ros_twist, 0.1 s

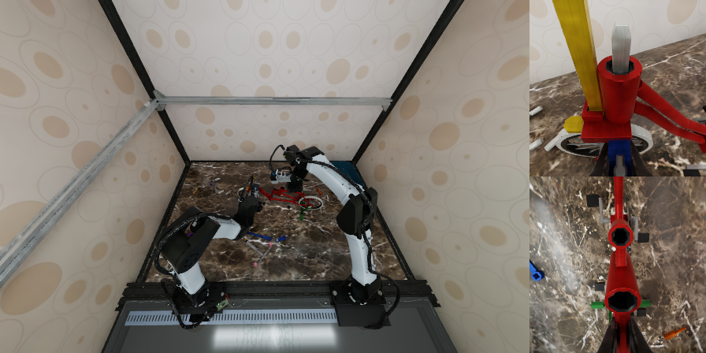R 394 -71 155, 5 15 -99, 98 -19 2, 12. L 406 115 114, 95 -7 -32, -14 -96 -23, 13. Camera -55 63 793, 65 -1 -76, -1 -100 1

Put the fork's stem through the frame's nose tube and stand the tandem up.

right_twist: {linear: {x: 0.002, y: 0.001, z: 0.005}, angular: {x: 0.00, y: 0.00, z: 0.00}}
right_gripper: {position: 0.000}
left_twist: {linear: {x: -0.002, y: 0.001, z: 0.004}, angular: {x: -0.02, y: 0.01, z: -0.03}}
left_gripper: {position: 0.000}
